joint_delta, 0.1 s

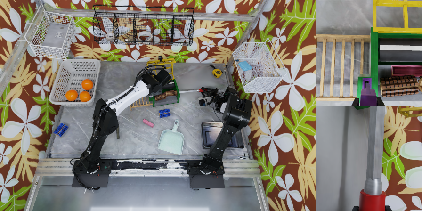R joints -22 123 56 38 -59 -106, 477 -339 58, 74 63 -24, 29 3 96, 24. L joints -45 127 122 -65 -27 -53, 407 -2 154, 53 11 -84, 19 -98 -1, 14. Camera -161 -26 981, 49 -2 -87, 0 -100 2

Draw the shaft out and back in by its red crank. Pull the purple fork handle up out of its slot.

R484508530493460478494 L500500500500500500494
